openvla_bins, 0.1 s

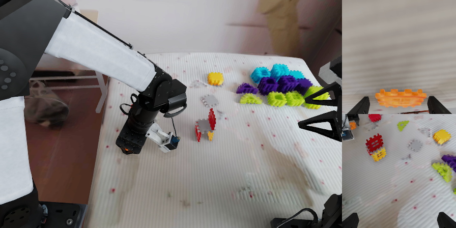R 321 -6 467, -67 11 74, 54 -61 58, 93. L -116 78 578, -37 55 75, -25 72 -65, 70. Camera 501, 3 -67 -75

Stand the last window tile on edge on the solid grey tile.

128 128 128 128 128 128 255 128 128 128 128 128 128 76
